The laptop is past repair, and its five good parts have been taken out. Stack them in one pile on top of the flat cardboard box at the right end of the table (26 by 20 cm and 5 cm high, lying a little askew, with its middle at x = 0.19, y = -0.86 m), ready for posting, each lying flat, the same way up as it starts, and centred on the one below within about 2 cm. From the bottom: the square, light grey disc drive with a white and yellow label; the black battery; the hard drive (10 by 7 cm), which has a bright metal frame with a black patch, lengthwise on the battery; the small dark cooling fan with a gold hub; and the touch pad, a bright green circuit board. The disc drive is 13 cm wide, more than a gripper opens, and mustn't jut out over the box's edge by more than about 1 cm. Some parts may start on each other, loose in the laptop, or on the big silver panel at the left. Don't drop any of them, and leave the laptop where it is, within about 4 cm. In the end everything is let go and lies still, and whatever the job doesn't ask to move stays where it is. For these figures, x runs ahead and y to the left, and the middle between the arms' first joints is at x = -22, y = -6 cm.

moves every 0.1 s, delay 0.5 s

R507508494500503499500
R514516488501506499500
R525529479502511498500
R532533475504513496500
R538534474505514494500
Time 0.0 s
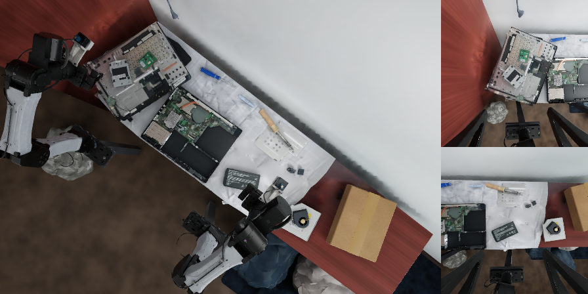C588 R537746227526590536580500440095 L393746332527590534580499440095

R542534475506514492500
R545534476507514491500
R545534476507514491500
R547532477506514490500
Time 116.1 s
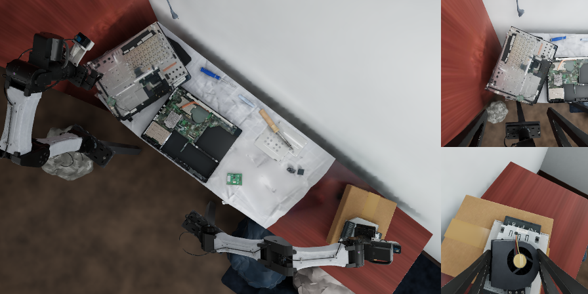C588 R645792177560580495492500400073 L393747332526590534580499440094

R495497500
R495497500
R495497500
R496496500
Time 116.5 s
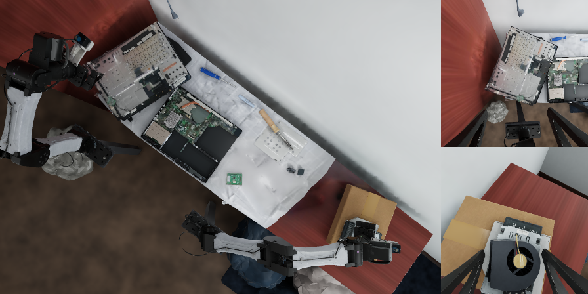C588 R645793177561579496492500400093 L393747332526590534580499440094

R496496500
R496496500
R496496500
R496496500
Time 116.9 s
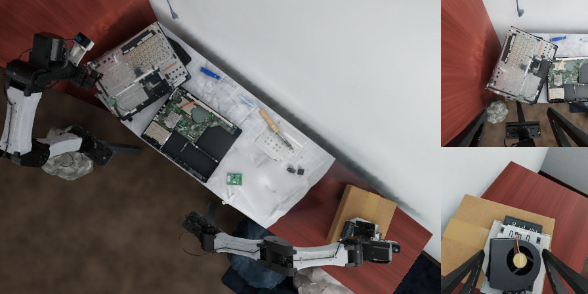C588 R645793177560580496492500400094 L393747332526590534580499440094

R496496500
R496496500
R496496500
R496496500
R496496500
R496496500
R496496500
R496496500
R496496500
R496496500
R497495500
R498492500
R500490500
R500490501
R500489501
R500489500
R500489501
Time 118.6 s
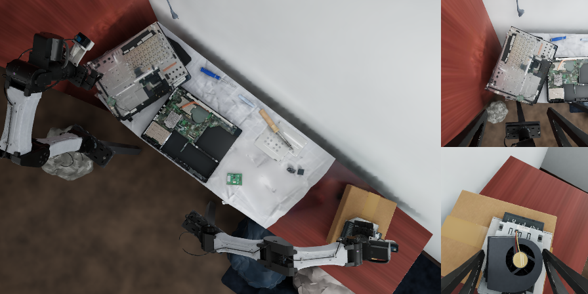C588 R644795177558581496492500400094 L393747332526590534580499440094

R500489501
R500489501
R496477501
R492464501
R479452506
R468443511500500497500
R452455519500500497500
R442473526
R439492533
R444499534
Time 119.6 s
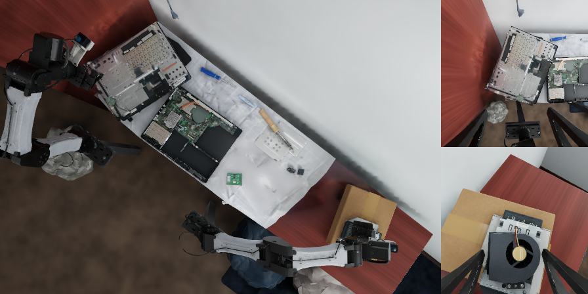C588 R642792177557582496492500400094 L393747332526590534580499440094

R449499531500501495495
R450497529500502494495
R450497528500503494500
R449500528500503494500
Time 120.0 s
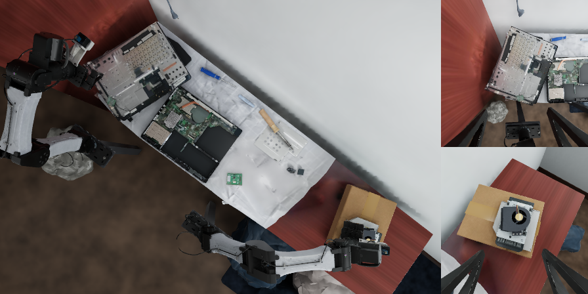C588 R624780181557582496493500400094 L393747332526590534580499440094

R448505527500503495500
R448508526500504496500
R448510526500504496500
R447510526501505496500
